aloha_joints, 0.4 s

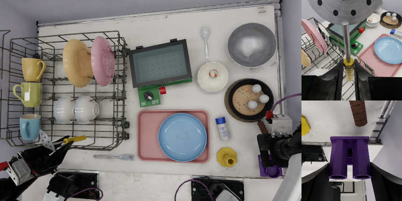R joints -41 92 67 -72 7 -45, 138 -485 117, -17 -2 -98, 8 -100 0, 67. L joints -18 34 47 -21 27 4, 215 157 331, 70 -70 -13, -71 -71 -1, 16. Camera 288 -206 876, 8 19 -98, 0 -98 -19
[-0.311, 0.600, 0.824, -0.363, 0.471, 0.073, 0.18, -0.711, 1.602, 1.171, -1.258, 0.125, -0.787, 0.75]

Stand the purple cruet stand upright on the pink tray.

[-0.311, 0.600, 0.824, -0.363, 0.471, 0.073, 0.00, -0.672, 1.587, 1.354, -1.457, 0.122, -0.812, 0.29]
